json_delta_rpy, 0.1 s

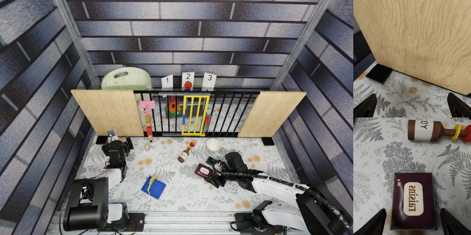R 213 -108 33, 33 61 -72, 87 -50 -2, 76. L 359 376 108, 88 33 -35, 37 -93 3, 95. Camera -128 70 886, 64 -1 -77, 0 -100 1

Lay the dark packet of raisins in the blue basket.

{"right": {"position": {"x": -0.1, "y": 0.8, "z": -3.1}, "rotation": {"roll": -0.2, "pitch": 0.1, "yaw": 0.1}, "grip": 0.82}}
